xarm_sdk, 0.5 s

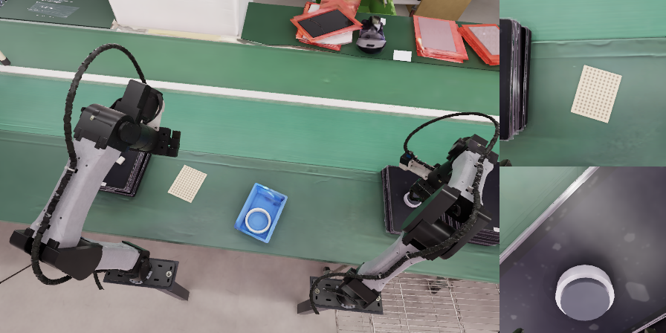R 316 -526 121, 10 0 -99, 72 -70 7, 71. L 277 251 305, 46 1 -89, -2 -100 -2, 93. Camera -120 -15 931, 49 3 -87, 10 -99 2
right.set_servo_cartesian([316.1, -526.3, 121.1, 175.8, -4.1, 46.1])
right.set_gripper_position(652)
left.set_servo_cartesian([277.5, 251.3, 304.9, -178.4, -27.5, -1.9])
left.set_gripper_position(850)

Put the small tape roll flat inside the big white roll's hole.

right.set_servo_cartesian([310.1, -533.8, 125.3, 177.2, -2.8, 45.7])
right.set_gripper_position(656)
left.set_servo_cartesian([277.4, 251.4, 304.9, -178.4, -27.5, -1.9])
